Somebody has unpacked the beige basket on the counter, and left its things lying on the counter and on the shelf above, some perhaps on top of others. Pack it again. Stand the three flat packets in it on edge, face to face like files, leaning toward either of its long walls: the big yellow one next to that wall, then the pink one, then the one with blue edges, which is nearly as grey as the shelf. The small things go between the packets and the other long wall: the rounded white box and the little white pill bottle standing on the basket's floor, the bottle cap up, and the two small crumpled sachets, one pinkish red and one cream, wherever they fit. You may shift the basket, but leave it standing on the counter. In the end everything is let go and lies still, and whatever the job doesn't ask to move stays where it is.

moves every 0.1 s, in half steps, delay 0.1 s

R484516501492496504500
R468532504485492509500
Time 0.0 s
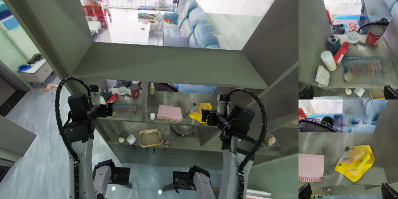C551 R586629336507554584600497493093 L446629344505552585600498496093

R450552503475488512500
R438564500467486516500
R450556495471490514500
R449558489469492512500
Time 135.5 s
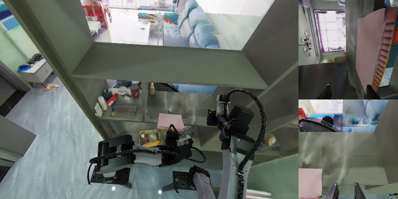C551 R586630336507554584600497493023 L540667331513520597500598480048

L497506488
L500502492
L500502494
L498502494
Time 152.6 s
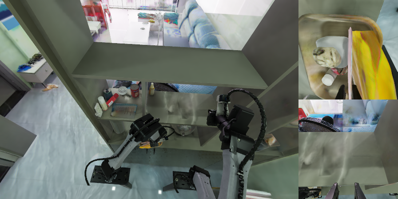C551 R586630336507554584600497493023 L517755340500597526517526405012

L523416481526494506500
L515432491524492504500
L508446498522490503500
L502462508516490501500
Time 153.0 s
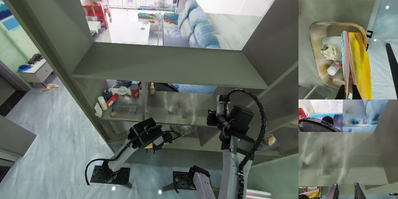C551 R586630336507554584600497493023 L522744334497594535513535407012

L501470514512490499500
L503472518512492497500
L507474518512494497500
L509474519510494495500
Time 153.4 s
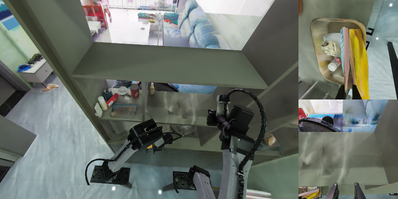C551 R586630336507554584600497493023 L521743333495593537514537408012

L511474519510494495500
L513476517508496496500
L511484511506498496500
L506492508
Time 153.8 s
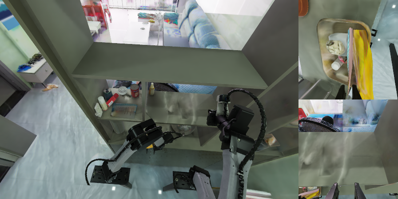C551 R586630336507554584600497493023 L521740334495592540516540410012

L506498504
L504498504
L504500502
L504500502
L504500502
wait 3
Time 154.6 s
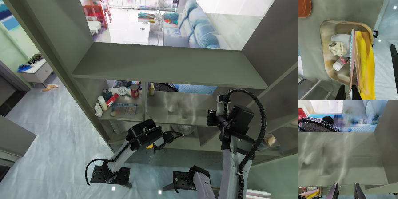C551 R586630336507554584600497493023 L522740335495591540517541410012

hold
L478482493496494500500
L455464487492488500500
L422438475486480499500
L400428464482474499500
L387428455478468497500
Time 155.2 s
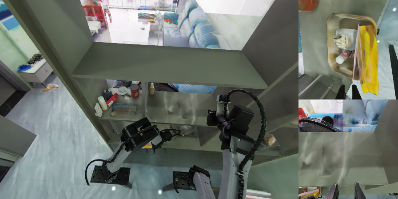C551 R586630336507554584600497493023 L518734335495591540521540411012

L384432447478466497500
L384436443478466495509
L384440439478466495509
L388444441482464495517
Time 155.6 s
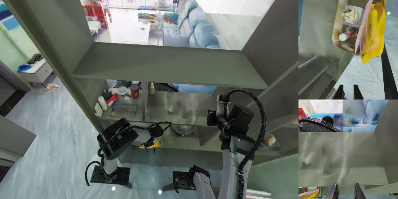C551 R586630336507554584600497493023 L502719331494594534538534414015

L392446441482462495512
L398450444486460493517
L401450448487458491511
L413454457491456489514
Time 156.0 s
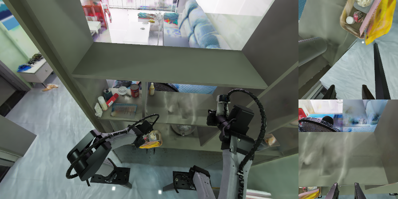C551 R586630336507554584600497493023 L485704326494595532559529425039

L424458467493456488508
L443462484497458486510
L456462497499458484506
L473454520505462482508
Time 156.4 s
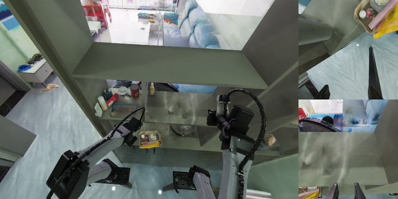C551 R586630336507554584600497493023 L473695325494594533577525442054

L486440539513462477505
L494430559518464473508
L498426568520466471506
L499426584522468471507
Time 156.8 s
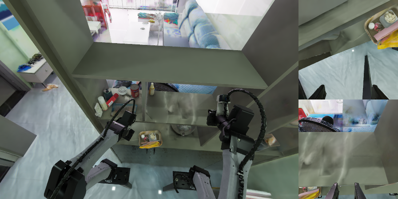C551 R586630336507554584600497493023 L469685331496591540590521462064

L502426596524470468500
L502442600520476473500
L504456600518480475500
L506464598519484477500
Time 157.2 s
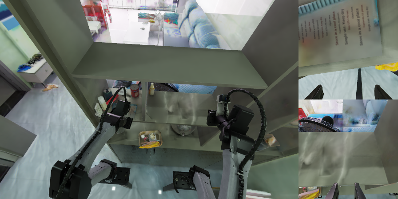C551 R586630336507554584600497493023 L467674343499587549597514478069

L508476572513490481500
L507480576515492483500
L503482584515492483500
L500484602517492483500
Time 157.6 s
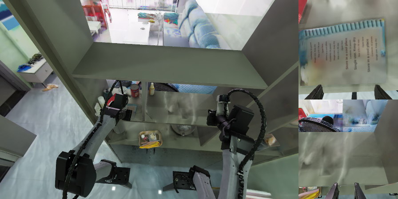C551 R586630336507554584600497493023 L466670355501584555599507488069

L503486582515494487500
L505486582515496487500
L505488580515498487500
L501490586515496489500
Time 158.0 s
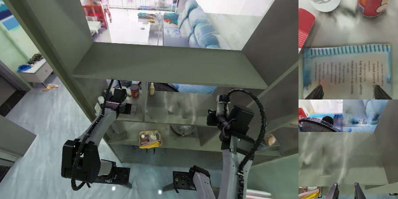C551 R586630336507554584600497493023 L465669364501581558600504492069

L502494572515498489500
L506500562511500491500
L507502554511500491500
L507504552510500493500
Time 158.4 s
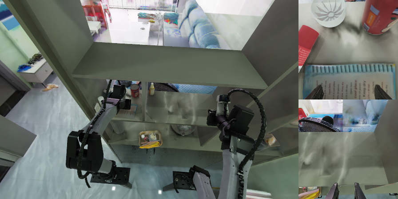C551 R586630336507554584600497493023 L464669374502579562600501495069

L507506546508502494500
L507504544508502496500
L506500538508502496500
L508502536508502496500
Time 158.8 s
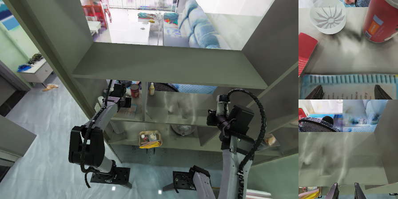C551 R586630336507554584600497493023 L464671377502578562600500496069

L508506534506502496500
L508508536506502496500
L506508532506502496500
L506504528506502496500
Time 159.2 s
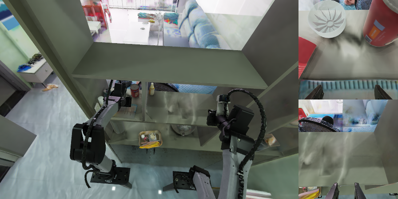C551 R586630336507554584600497493023 L464672380502578563600500496069

L505500524506502496500
L505500522506502496500
L507500522506502496500
L505500522506502496500
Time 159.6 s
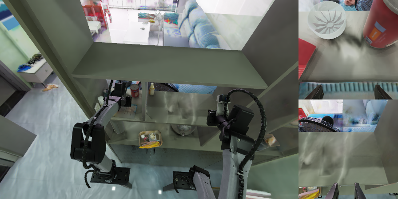C551 R586630336507554584600497493023 L464672380502577563600500496069

L505500518
L503500512
L502498506
L502498502
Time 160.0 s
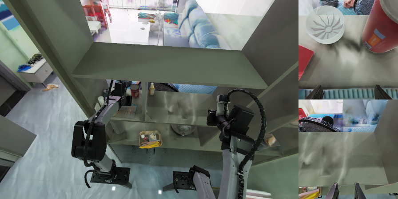C551 R586630336507554584600497493023 L464672383504576565600499496069

hold
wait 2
L500514502
L500526504
L500540506
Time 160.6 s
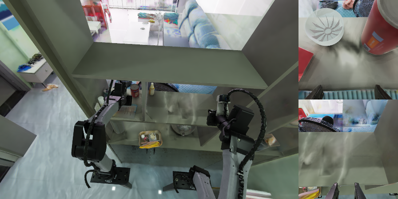C551 R586630336507554584600497493023 L465672383504575566600498495069

L500548502
L500554494
L499554488
L499546482
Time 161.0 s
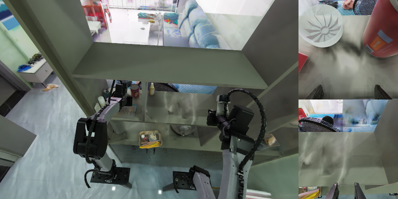C551 R586630336507554584600497493023 L465677385505575566600498495069

L499540476
L498534468
L497528458
L496526442492500500500
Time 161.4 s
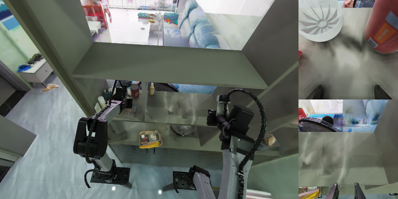C551 R586630336507554584600497493023 L465680384505573568600498495069

L496528428488500501500
L497528422486500501500
L497530418486500501500
L497530418486500503500
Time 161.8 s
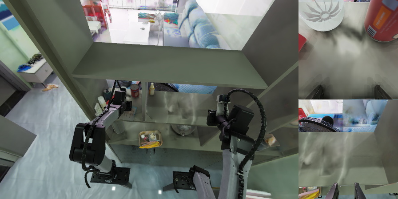C551 R586630336507554584600497493023 L464680378505572569600498496069

L497530418486500503500
L495522422486500503500
L497512426486500503500
L501486446486500503500
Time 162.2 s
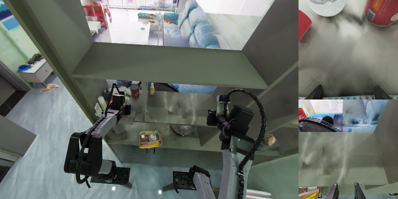C551 R586630336507554584600497493023 L463679370505572569600497496069

L502460466488500503500
L500452466491510513500
L500448460495520520500
L498468442498530530500
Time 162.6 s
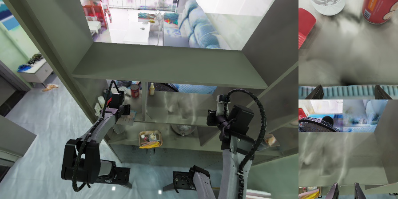C551 R586630336507554584600497493023 L463673367505574567600498495069

L498484436500536538500
L498496436503540544500
L496510434503542548500
L494516436503542550500
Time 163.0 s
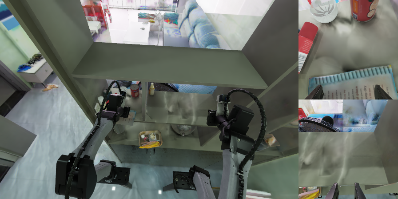C551 R586630336507554584600497493023 L464667361506572570597512479069

L492514440505540550500
L493510444509540550493
L493510446509540550493
L493512448511540549492
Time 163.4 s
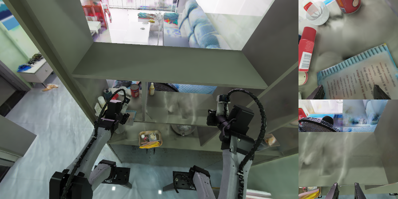C551 R586630336507554584600497493023 L463666354505569573587533463065

L493512452511538549500
L493512454513538549494
L493510458515538551500
L494512460515536551494
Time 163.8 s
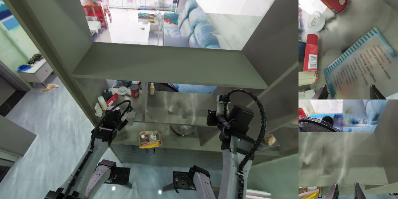C551 R586630336507554584600497493023 L463665347505564577570552452056

L496512462515536551500
L496514464517534551494
L496514466517532551500
L496518468517532551500
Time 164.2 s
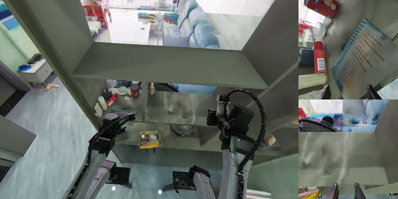C551 R586630336507554584600497493023 L462665342506557582548570447049

L494518472517530551500
L495518480512522539500
L497522484508518536500
L497520486508516534500
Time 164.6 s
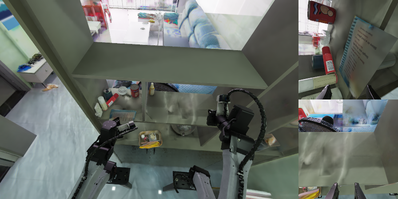C551 R586630336507554584600497493023 L462665338507550586528582450048

L497522484510516531500
L495522486510514531500
L497524488508514530500
L497522490506512526500
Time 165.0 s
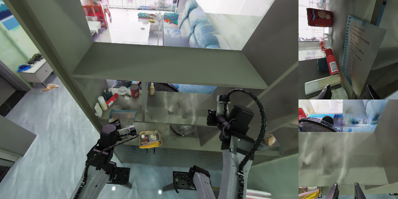C551 R586630336507554584600497493023 L462666336507547588512587452048

L498520492505508520500
L498516494503506514500
L498514496503502510500
L498514498500502508500
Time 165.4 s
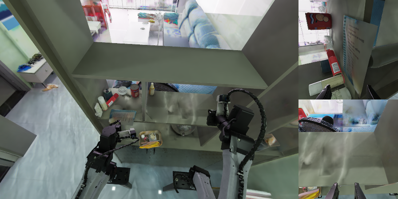C551 R586630336507554584600497493023 L462667335507546589503589454048

L498514498500500506500
L498514498
L500512498
L498504498
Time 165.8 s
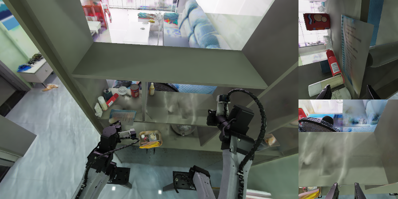C551 R586630336507554584600497493023 L462668335506546589501589454048

hold
hold
hold
hold
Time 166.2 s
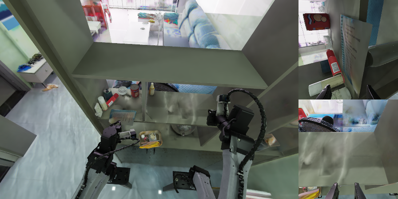C551 R586630336507554584600497493023 L462668335506545589500589455048

L498518506
L495534514
L495544522
L496540528
L504522534504506498500
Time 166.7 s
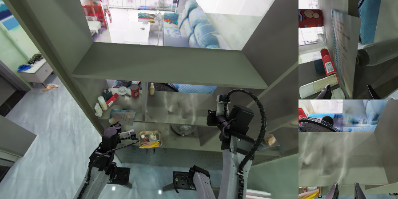C551 R586630336507554584600497493023 L460675336503547588500588453048

L508508538506508498500
L512500539508508496500
L514498539508508496500
L512498535508506496500
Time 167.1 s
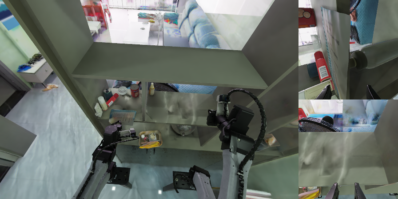C551 R586630336507554584600497493023 L460679340503549587499587451048

L510498533508504496500
L508494528508504496500
L507494522508504496500
L507492516506504498500
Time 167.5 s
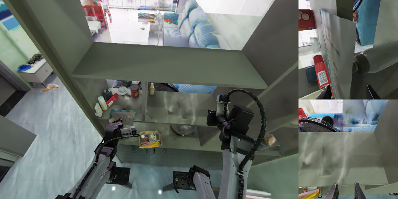C551 R586630336507554584600497493023 L460681345504548588499588452048

L507498514504504498500
L507498510
L506498506
L504500502500504498477
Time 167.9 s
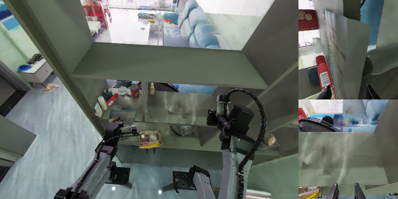C551 R586630336507554584600497493023 L461681347504546589499589454048

L504502502500504498477
L504500502500504498488
L504502500
L504504500
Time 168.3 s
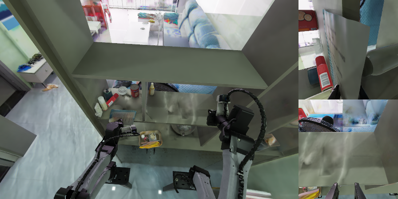C551 R586630336507554584600497493023 L461681347505546589499589454025

L504504500
L502488500
L500472500
L500456506498500500490
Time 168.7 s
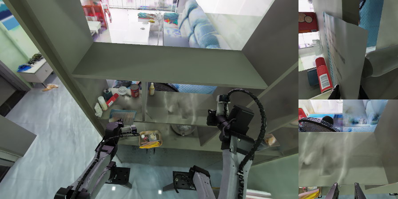C551 R586630336507554584600497493023 L461681347507546588499589454025

L501438516500498500490
L501442518500498500492
L499458514
L498480506496498500485
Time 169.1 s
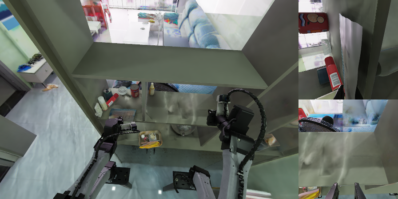C551 R586630336507554584600497493023 L462673349507545589499589455015

L498488502496498500487
L498488502
L498490502
L498490502
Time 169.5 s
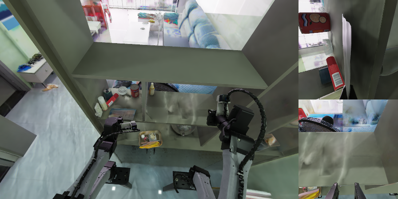C551 R586630336507554584600497493023 L462672349507545589499589455003

L498490502
L498490502
L498494500
hold
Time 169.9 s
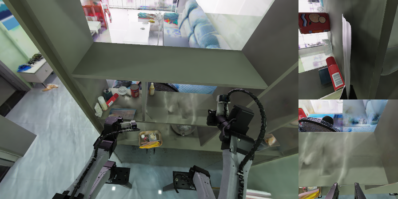C551 R586630336507554584600497493023 L462671350507547588499588453003

hold
hold
L498480496
L496462492
L495446480500498498498
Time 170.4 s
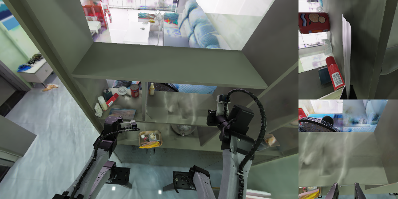C551 R586630336507554584600497493023 L462670349507547588499588453003

L496440472496496496498
L497458456488494495498
L501478446478492493498
L504498432471492492498
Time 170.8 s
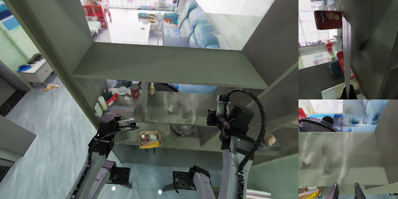C551 R586630336507554584600497493023 L461659346506546589502589454003

L503504426469492490498
L503508420467492488498
L503514416463492488498
L515538419455496489498
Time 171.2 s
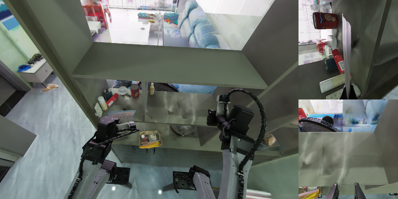C551 R586630336507554584600497493023 L463655335508555583507583445003

L525556424451500491498
L535578446449502493498
L538590466450500495498
L533580484460498496498
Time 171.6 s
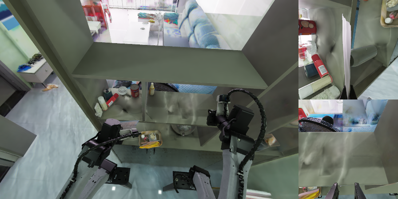C551 R586630336507554584600497493023 L468662325513572569509568427003

L538578496466496496498
L542582501472496496498
L551590507472496496498
L537566508482496495498
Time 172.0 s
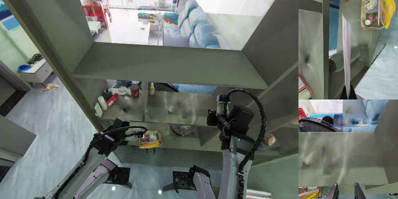C551 R586630336507554584600497493023 L473671324512583555509554417003

L539560512488494493498
L545564513490492493498
L551574513488494493498
L551584513486492495498
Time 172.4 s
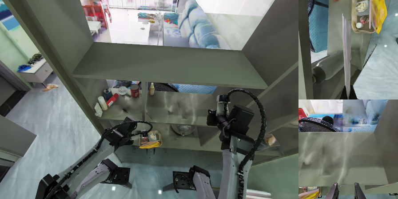C551 R586630336507554584600497493023 L478682326511588546511545411003

L549586513488490497498
L547572513494490494498
L549572515496488494498
L547576513496488496498
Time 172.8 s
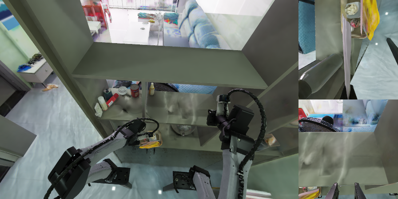C551 R586630336507554584600497493023 L487696327508593536513535407003

L539568510496490498498
L537568512500490502498
L539568516502490504498
L533560514504492504498
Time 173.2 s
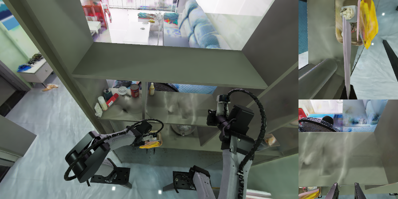C551 R586630336507554584600497493023 L493707329506594533517532407003

L537558520506492504498
L546554527510494503498
L544546525510496505498
L543550521510498507498
